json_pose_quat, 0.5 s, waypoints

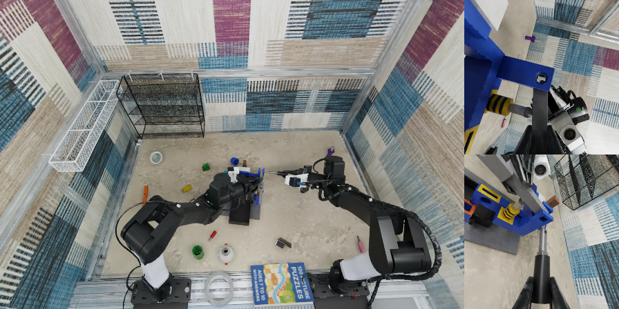R 367 -166 164, 50 79 -35, 70 -13 70, 15. L 332 -58 175, 45 -88 -17, 23 -7 97, 14. Camera -112 48 915, 62 0 -79, -3 -100 -2
{"right": {"position": [0.367, -0.166, 0.164], "rotation": [0.046, -0.493, -0.656, -0.569], "gripper": 0.015}, "left": {"position": [0.332, -0.058, 0.175], "rotation": [0.639, 0.724, 0.242, 0.096], "gripper": 0.014}}

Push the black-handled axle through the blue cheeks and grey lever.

{"right": {"position": [0.367, -0.159, 0.163], "rotation": [0.050, -0.493, -0.659, -0.565], "gripper": 0.000}, "left": {"position": [0.331, -0.058, 0.176], "rotation": [0.640, 0.725, 0.239, 0.094], "gripper": 0.000}}
